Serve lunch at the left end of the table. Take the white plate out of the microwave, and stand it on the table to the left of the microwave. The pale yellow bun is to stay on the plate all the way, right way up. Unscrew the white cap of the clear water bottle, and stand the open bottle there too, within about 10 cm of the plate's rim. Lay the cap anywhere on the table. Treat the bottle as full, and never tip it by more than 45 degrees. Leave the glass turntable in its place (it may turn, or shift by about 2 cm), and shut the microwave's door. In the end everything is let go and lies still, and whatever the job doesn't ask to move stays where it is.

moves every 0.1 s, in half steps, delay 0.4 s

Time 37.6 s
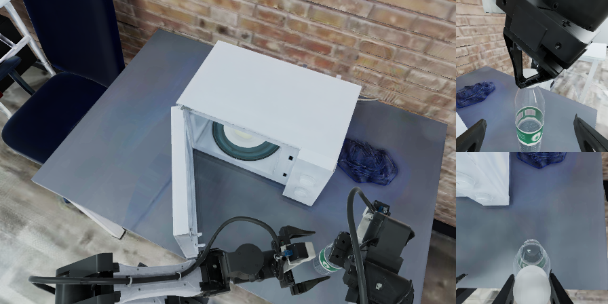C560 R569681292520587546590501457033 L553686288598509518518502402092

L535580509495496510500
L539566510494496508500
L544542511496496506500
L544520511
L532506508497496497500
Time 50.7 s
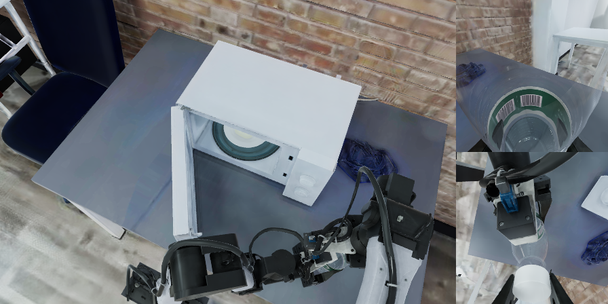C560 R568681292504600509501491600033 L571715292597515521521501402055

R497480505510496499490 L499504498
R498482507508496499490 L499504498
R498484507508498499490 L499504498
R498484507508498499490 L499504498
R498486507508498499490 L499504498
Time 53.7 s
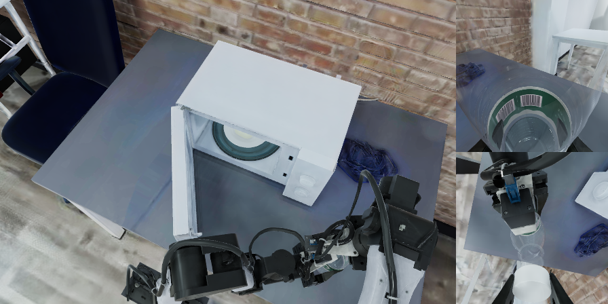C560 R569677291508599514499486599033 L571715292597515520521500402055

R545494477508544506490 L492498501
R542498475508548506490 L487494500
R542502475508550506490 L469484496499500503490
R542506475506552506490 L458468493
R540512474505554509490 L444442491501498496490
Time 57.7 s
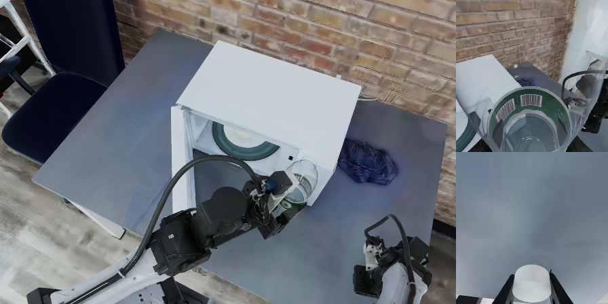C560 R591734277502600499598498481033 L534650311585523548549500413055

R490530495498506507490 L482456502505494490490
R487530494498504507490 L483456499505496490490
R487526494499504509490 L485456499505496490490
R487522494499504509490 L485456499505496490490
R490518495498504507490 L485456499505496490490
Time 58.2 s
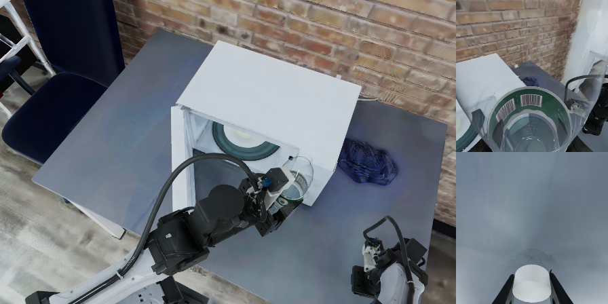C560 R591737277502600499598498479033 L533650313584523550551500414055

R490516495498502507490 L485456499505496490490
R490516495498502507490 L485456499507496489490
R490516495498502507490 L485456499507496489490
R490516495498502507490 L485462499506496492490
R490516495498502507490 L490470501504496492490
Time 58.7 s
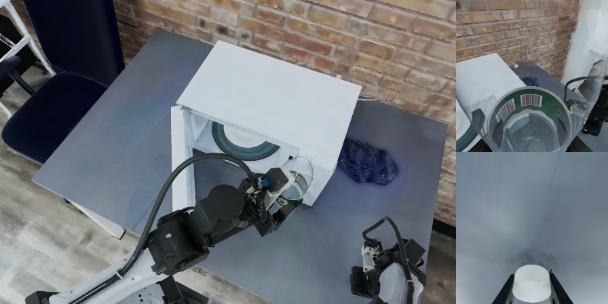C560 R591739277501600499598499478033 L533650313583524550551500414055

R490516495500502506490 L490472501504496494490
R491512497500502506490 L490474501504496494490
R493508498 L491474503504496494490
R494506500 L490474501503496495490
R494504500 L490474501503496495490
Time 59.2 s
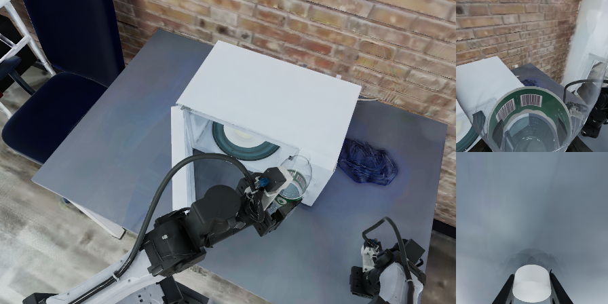C560 R591740276500600498598499478033 L532648312584521550551500414055

R494504500 L492474503504496494490
R494504500 L492476503504496494490
R494504500 L492478503503496495490
R494504500 L492478503504496494490
R496504501 L492478503504496494490
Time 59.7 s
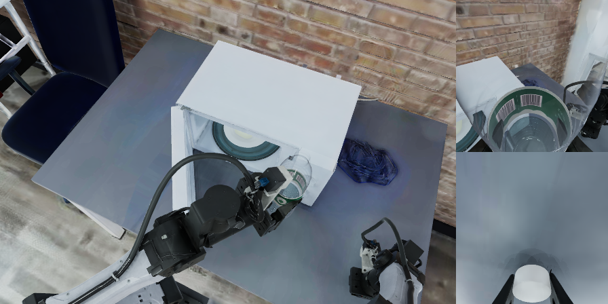C560 R590740276500600498598500478033 L532647312584522550551500414055

R496504501 L492478503503496495490
L492478503503498495490
L492478503504498494490
L492478501504498494490
L494478500503498495490
L494478500503498495490
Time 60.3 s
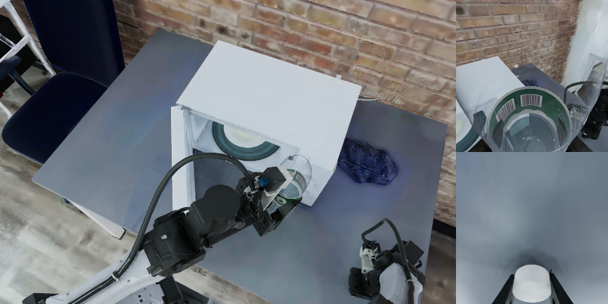C560 R590741276499600498597501478033 L532647312584521550551500414055

L494478500504498494490
R500500500500500500514 L487476504504494494490
R500500500500500500514 L480478511503492495490
R500488500500500500512 L464476525504484494490
R500476500 L451476535504478494490
R496456508503496497500 L437476544504472494490
R496436518508492491500 L429480551503470495490
R490422539517482482500 L425482554501468497490
R482416554521474476500 L427484554501468497490
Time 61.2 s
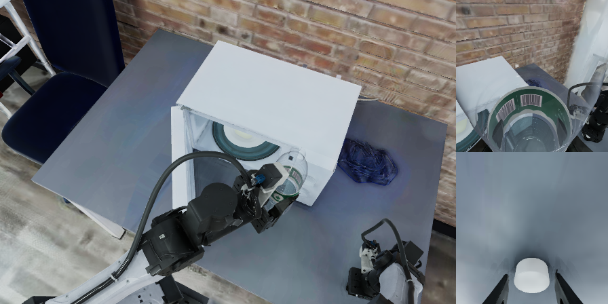C560 R589741276497600498597502477045 L529647315582521554555500416055

R465428560523466475500 L429480551503468497490
R454444558523462475500 L428476549504468494490
R443458551521460476500 L425474548504468494490
R442464547521460476500 L425474548505468496490
R444464546521460476500 L425474548505470496490
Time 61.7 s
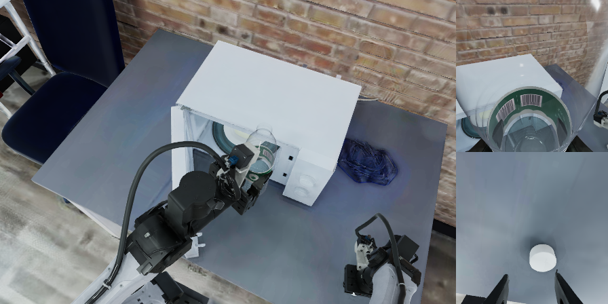C560 R585732279502600503599498485045 L516646327568521570571500430055

R446464546521460474500 L428474549505470496490
R446464546521460474500 L430476549505472496490
R446464546522460472500 L434476549505472496490
R448464545522460472500 L437478551505474496490
R447464543522462472500 L439476552506476498490
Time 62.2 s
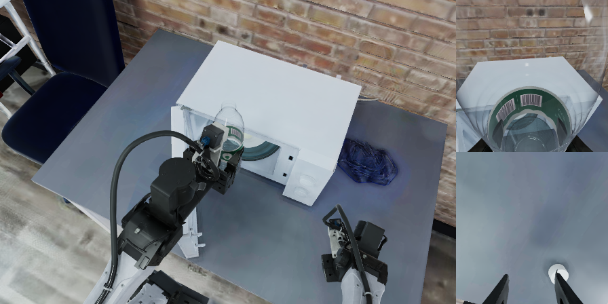C560 R572726291512597521599486510045 L500645338550520584586500449055

R449464542523462473500 L437474553506480498490
R449464542525464473500 L439474552506482498490
R448464545525464473500 L441476551508484497490
R448466545524464471500 L443478551508486497490
R448470547521466470500 L443476551508486497490
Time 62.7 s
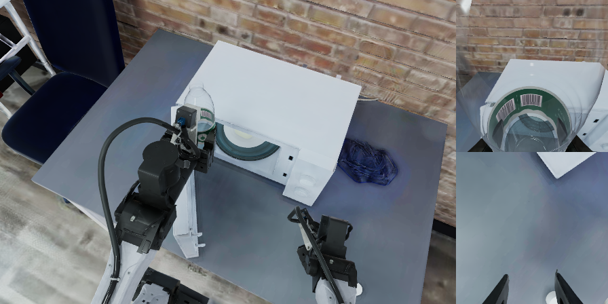C560 R559721301515590541589470533045 L486645350530521593595500469055

R450474546521466470500 L444476553506486500490
R451480548519468468500 L444476553506484500490
R451490548514470466500 L442476553506484500490
R449494549513470464500 L442476553506484500490
R451492550515470463500 L440476554506482500490
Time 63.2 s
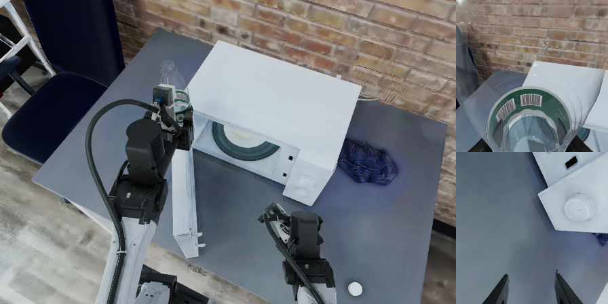C560 R546715313513578561573451547045 L472646363516521596599500484055

R452488552518472465500 L441476556506482500490
R449490551517472463500 L436476555508482499490
R448488553517474463500 L434478556508480499490
R449484555519474462500 L432480554506478500490
R451478563521476463500 L434488554506478500490
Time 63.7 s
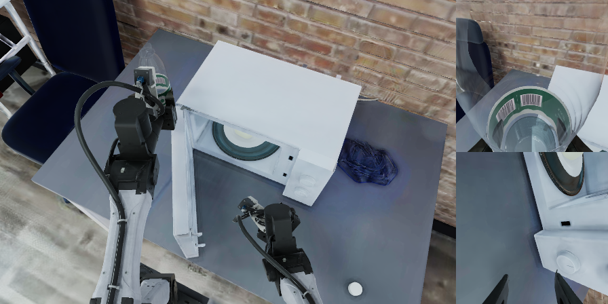C560 R533714325509567574553434553045 L459646375504522597600500496055

R453470568524478465500 L432494550506480500490
R462468576523482469500 L437510546506482500490
R470470582522486472500 L441520543506484500490
R479474589521490474500 L444534542504486501490
R486476591521492476500 L446550539502488499490
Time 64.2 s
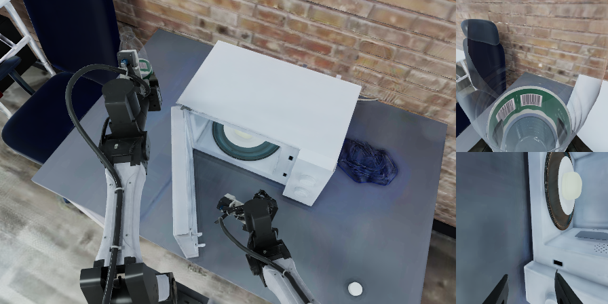C560 R522716335505557582529420553045 L447647387492521597600501508055

R491476594520494478500 L448564539497488499490
R493478593521494480500 L449578538495490497490
R497476587520496483500 L449586538495490497490
R497478579518496484500 L449588536495490497490
R496476563515496487500 L451588535492492496490
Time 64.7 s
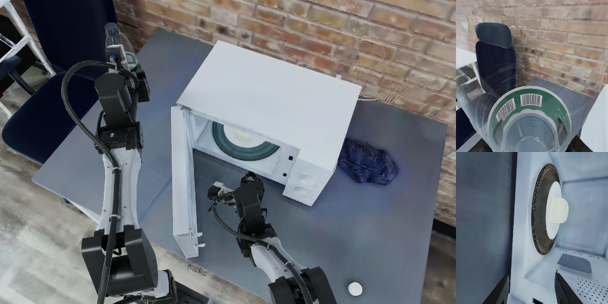C560 R516717351503546589512412545045 L436652397485516597599501516055

R496472550511496490500 L451586537494492496490
R496470533510498492500 L453582537495492497490
R496468525509500497500 L453580537497492497490
R496470520508500497500 L453574537497492497490
R497472518508500497500 L451570537499492498490
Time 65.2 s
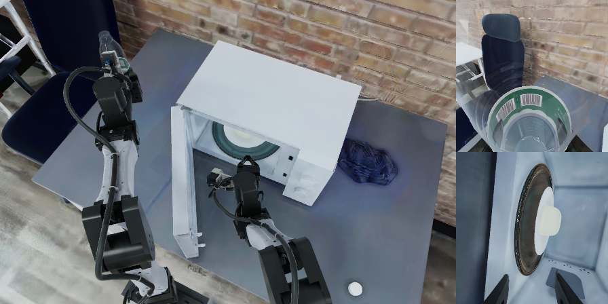C560 R515719364504539592503408538045 L427665406479517596598501521055

R497472518508500497500 L450560540502492499490
R497474518508500497500 L449548542504492499490
R497474516508500499500 L449542544504492501490
R497474516508500499500 L449540544506492500490
R497474516506500500500 L449544544504490501490
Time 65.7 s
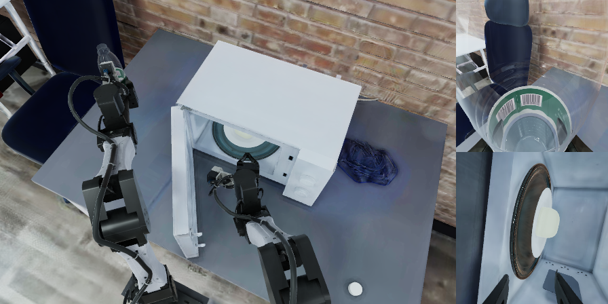C560 R515718366504538593501407538045 L418683413475521595597501525055

R497476516 L449548542504490499490
R499476515506500498500 L448548540504490499490
R499476515506502498500 L448548539504490501490
R499476515506502498500 L454548532504490501490
R499476515506502498500 L460548526504490501490
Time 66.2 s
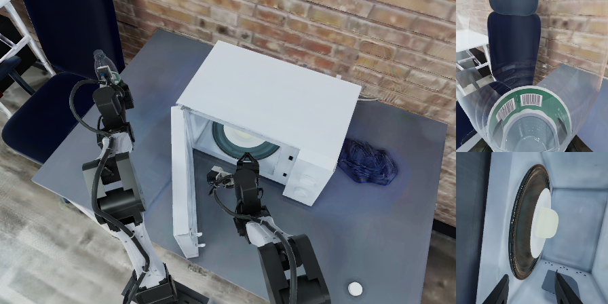C560 R515718366504537593501407537045 L409696422471521594596501529055

R499476515506502498500 L472530518504492499490
R499476515506502498500 L478524511504494499490
R498480513 L482518510506494500490
R498490507 L482520508506494500490
R501496502 L483520506504494499490
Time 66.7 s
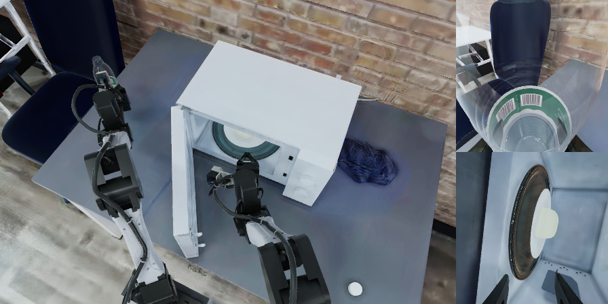C560 R515718366503537593501407537045 L402709428468521592595501532055

L485518505504496499490
L485510505504496499490
L485510505504496499490
L487514504504496499490
L489512504504496499490
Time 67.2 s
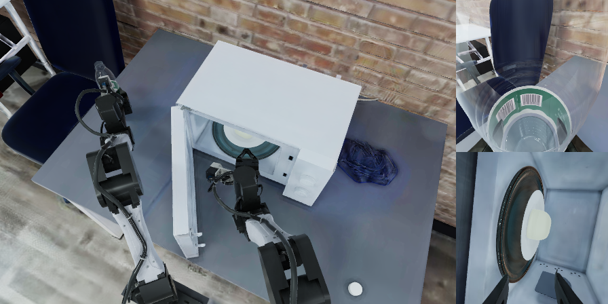C560 R514715368503535594501406535045 L401714430468521592595501533055

L489512504504496499490
L489510504504496499490
L489508504504496499490
L489506504504496499490
L489502504504496499490
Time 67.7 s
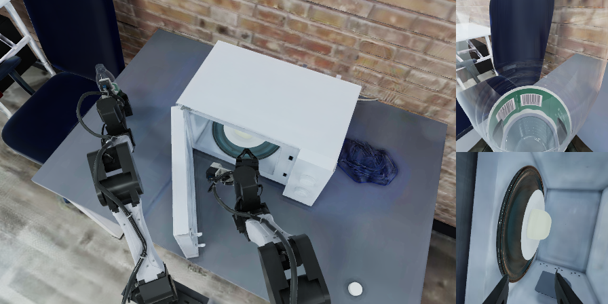C560 R515715368504535594501406535045 L401717430468521592594501533055

L489502504504496499490
L489500504504496499490
L489500504504496499490
L489500504504496499490
L489502504
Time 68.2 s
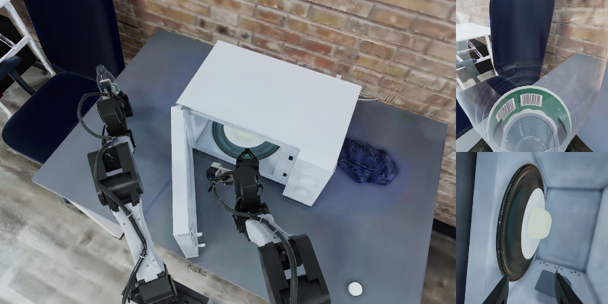C560 R515715368504535594501406535045 L401718430468521592594501533055

L489500504
L490502501
L490502501
L490500501
L490500501
L489502499
L489502499
L489502499
L492502501
L492502501
L492502501
L492502501
L494502500
L494500500
L494502500
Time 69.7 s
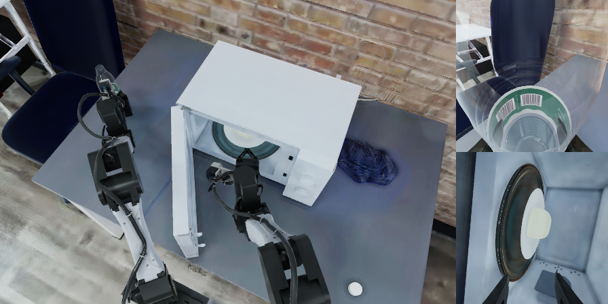C560 R515715368504535594501406535045 L400718430467520592594501533055

L494502500
L494502500
R500504506500500500490 L494502500
R499508511500500500490 L494502500
R501518521500500500495 L494504500
R501526527 L496506499
R503528533 L497508499
R505526534 L499510498
R505520534 L499510498
R505514534 L499512498
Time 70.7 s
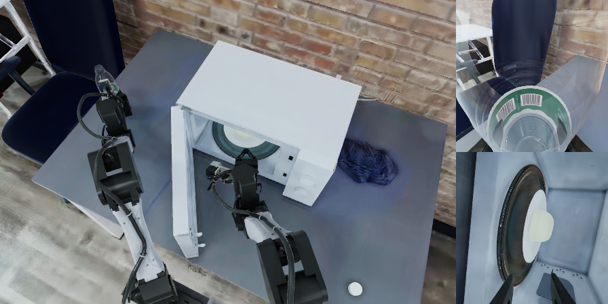C560 R514717370504535593501406535036 L400718431467519592594500534055

R503512522 L499512498
R503510520 L499512498
R501510521 L499512498
R502508518 L499512498
R503508514 L499510498
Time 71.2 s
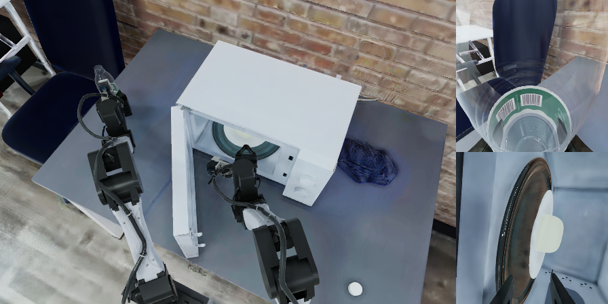C560 R515722377506535594501406535036 L400718431466518592594500534055

R501508515 L499510498
R501508516 L499510498
R501508515 L499510498
R502508512 L499510498
R502510512 L499510498
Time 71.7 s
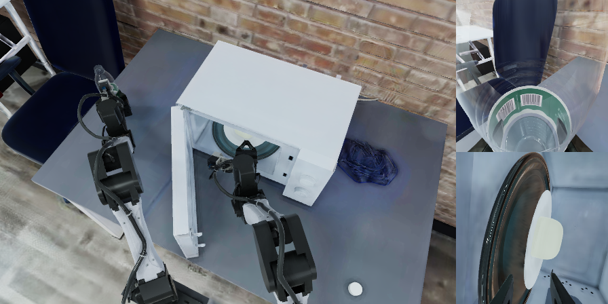C560 R515722381506534594501406534036 L400718431466518592594500534055

R501508508 L499510498
R501508504 L499510498
R500510500 L499510498
R500508500 L499508498
R500510500 L499510498
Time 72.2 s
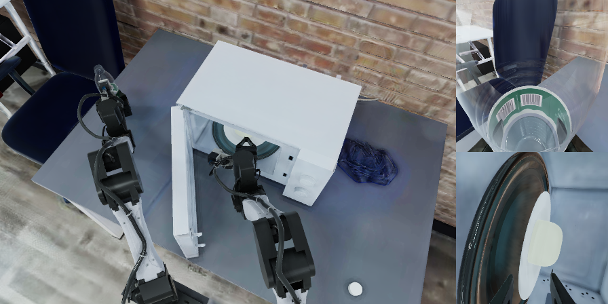C560 R515722384506534594501406534036 L400718431466518592594500534055

R500510500 L501508497
R502510499 L501508497
R502510499 L501508497
R500510500 L501508497
R502510499 L501508497
R500510500 L501508497
R500510500 L499508498
R502508499 L501508497
R502510499 L501508497
R500510500 L499508498
R499510498 L499508498
R502510499 L501508497
R502510499 L501508497
R502510499 L499508498
R502510499 L499508498
R502510499 L501508497
R501510497 L501508497
R499508498 L499508498
R499508498 L501508497
R499508498 L501508497
R499508498498498501464 L501506497497500499538
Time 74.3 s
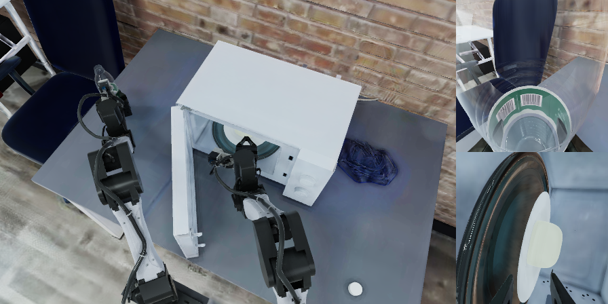C560 R515722385505534594501406534036 L400718431466518592594500534055

R499508498498498501464 L501504497497500499538
R501504497500498500488 L499500498498500501529
R501502497500500500495 L503482501
R499502498500500500495 L508470491
R499502498500500500495 L513466481
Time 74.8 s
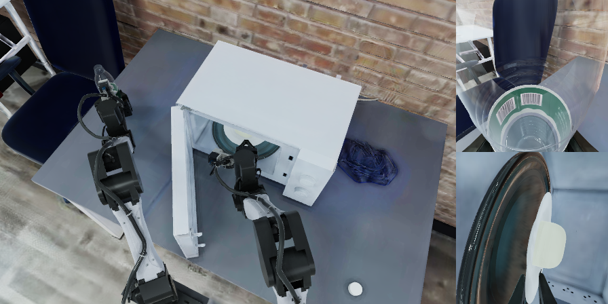C560 R515723385505534594501406534009 L399719431466519592594500534076

L521460457
L525436449509500503500
L521406461515500506500
L516384472519502506500
L517388475519502506500
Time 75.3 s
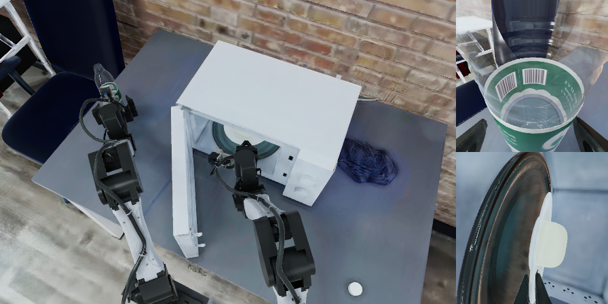C560 R515723385504534594501406534005 L400727428466525591594500535091

L518402473517502507500
L518414477515502506500
L515418480515502506500
L511416490515502506500
R501502497 L512414492516502505500
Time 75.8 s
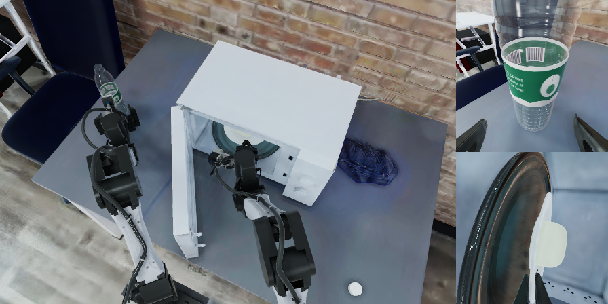C560 R515723385504534594501406534005 L403726419466526590593500536091

R501502497 L511412490516502505500
L513414487516502505500
L515414487516502505500
L512416492516502505500
L509418497515502506500
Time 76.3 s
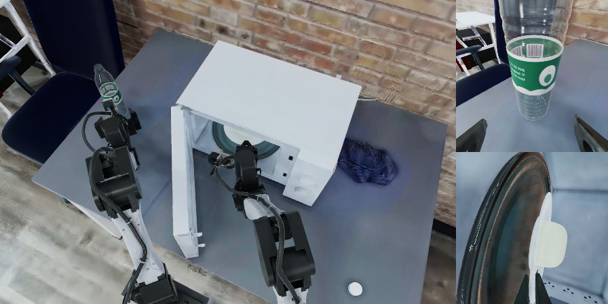C560 R515723385504534594501406534005 L404725415466526590593500536091

R501502497 L509420501515502506500
L509420501515502506500
R499502498 L509422501515502506500
R499502498 L509422501515502506500
L509422501515502506500
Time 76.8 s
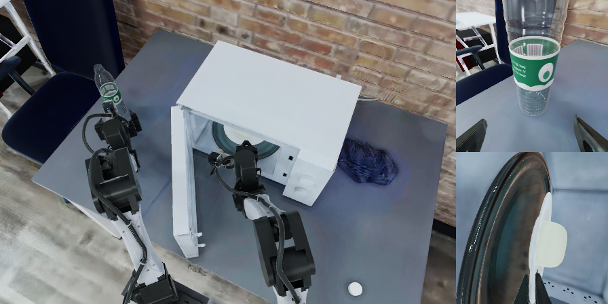C560 R515723385504534594501406534005 L405724413466526590593500536091

L509422501515502506500
L509422501515502506500
L507428502515502506500
L505448503512502504500
R501502497 L504476501
L504496499
L504498499
L504496501
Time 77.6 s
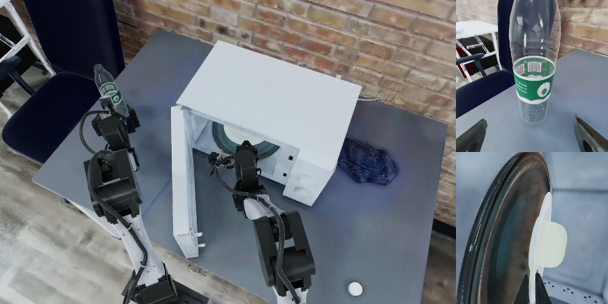C560 R515723385504534594501406534005 L405716413465520591593500536091

L504496501
L504496501
L504496501
L504496501
L503496501
L502496499
L502496499
L503496501
L503494501
L503494501
L503494501
R499496496502500499495 L506492494501502497500
R500492494504500501495 L509490489502502493500
R498480488510500499495 L518484473504504486500
R497466484515500499495 L525478462508506478500
R495454472518498498495 L535472448509508470500
R492442463521498499495 L544470441509510463500
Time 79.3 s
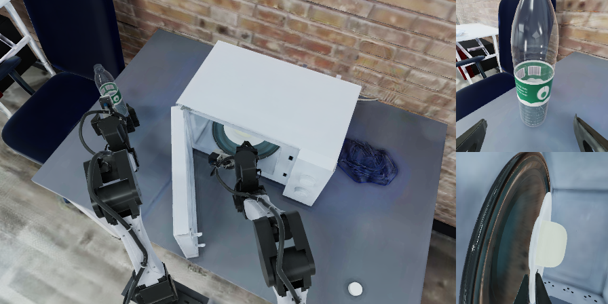C560 R515723384504533594501406533005 L405715412465520592593500536091

R488436451519496500495 L544470435509510459500
R483430442517494501495 L543474433509510457500
R475426437517492501495 L543482433506510456500
R470422436518492503495 L545488432504510454500
R471420438518492504495 L545486432504508454500
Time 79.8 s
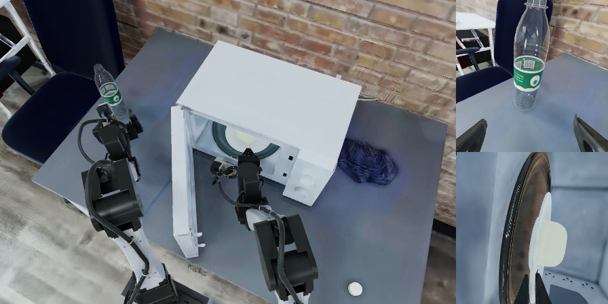C560 R517724377504530595500404530005 L411711401470521593593486533091

R473416437518494504495 L547484432504508454500
R475416437521494506495 L547484434504508454500
R473412439523494507495 L545486432501510453500
R482414441522494508495 L545488432499510454500
R489414441521496506495 L547486432499508454500
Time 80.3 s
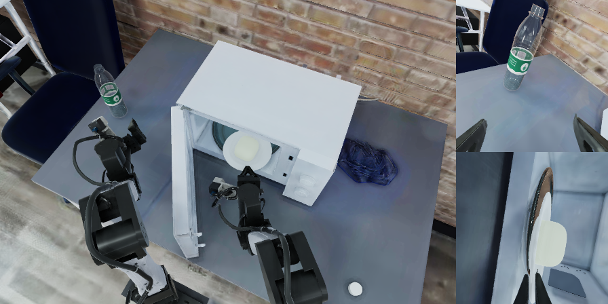C560 R515723360500531595497405531005 L419705386479524595587461529091

R500412443522496508495 L549484433500508456500
R505410446522496508495 L547486434500508456500
R511412446520496508495 L546486434497508454500
R513414445519496506495 L547488434497508454500
R515418444519494506495 L549486433497508454500
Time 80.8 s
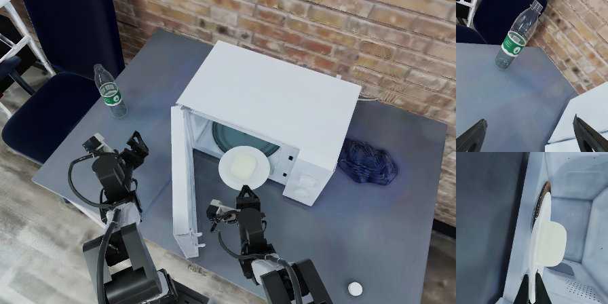C560 R514719342494531595495405531005 L427700370488528595575439527091

R516420446519494506495 L550486435496508455500
R518424446517494507495 L550490435494514456500
R520422445517494507495 L552492436494518456500
R520422447519494506495 L559498438493524454500
R523420448519494506495 L566502438491532453500
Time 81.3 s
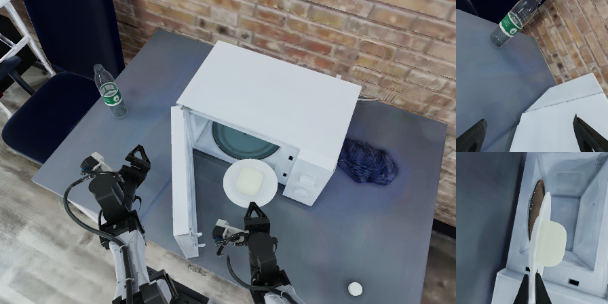C560 R518712327492529595495404529005 L436695355497531595557422527091

R531424454519496506495 L570502439491536453500
R536424456519498506495 L573494440492540456500
R542424461519498506495 L576482443496542461500
R544426462518498504495 L574466450500544468500
R547426463520498504495 L575452466508542480500
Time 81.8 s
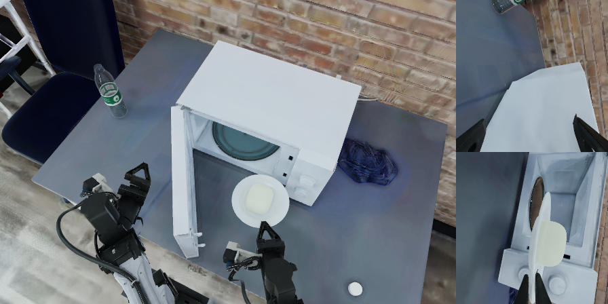C560 R525707312490530595495405530005 L444694340513536592536411529091

R544428462520494502495 L577452478513538489500
R542424463520492502495 L581460490515532493500
R535422461519490500495 L590468497511526494500
R525410466522486497495 L592484503503516489500
R516398472527482493495 L594504503492510482500
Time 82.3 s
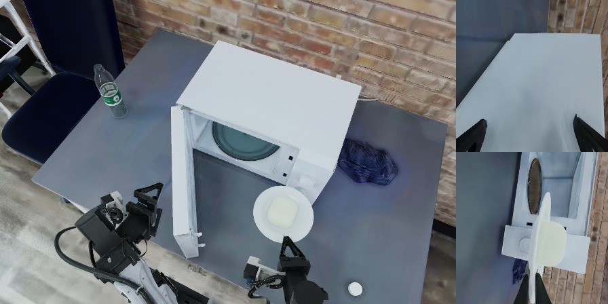C560 R539702301496529596500404529005 L457697328541539583517408535091

R503396482528480489495 L580514511485496480500
R492406488525480487495 L568520520484486482500
R482414496523480488495 L559522531482480485500
R481420500521484487495 L551522540484476489500
R482424502519488487495 L546526550485476492500
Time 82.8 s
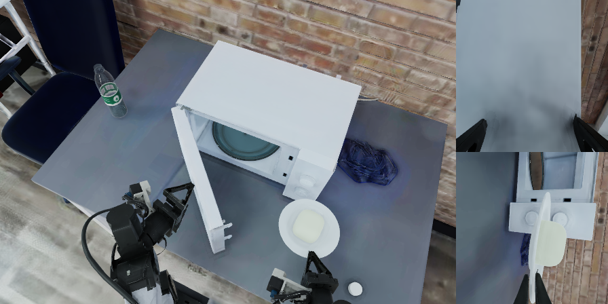C560 R552702292501530595507405530005 L478690327558528577525405516091

R488426502519492487495 L547534554486476496500
R492426503517494488495 L548536556487478500500
R492426503517494488495 L549536558488482502500
R494428502517494488495 L547534560488484502500
R495430504517496488495 L549532564489486504500
